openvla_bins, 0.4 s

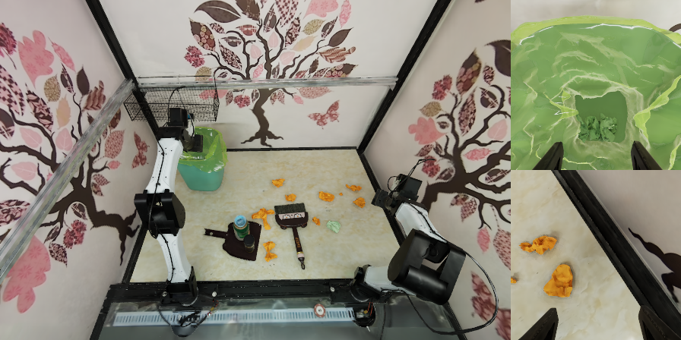R 547 129 861, 33 5 94, 87 37 -32, 70. L -264 -107 886, -1 0 100, 100 6 1, 56. Camera 888, -1 -63 -77

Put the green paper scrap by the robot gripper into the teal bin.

128 128 128 128 128 128 194 204 112 118 143 161 168 157
